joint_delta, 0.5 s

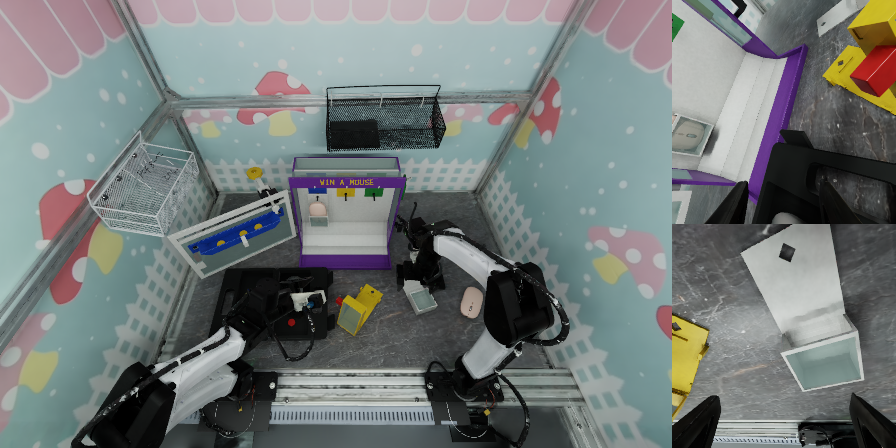R joints 19 98 71 -71 -6 24, 252 -200 84, -15 6 -99, -10 -99 -5, 90. L joints -31 55 13 16 13 55, 243 116 107, 64 -64 -43, -70 -24 -67, 49. Camera -126 37 881, 62 1 -78, 0 -100 -1

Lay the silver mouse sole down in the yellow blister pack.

R471393425550564249501 L447521605293323286505
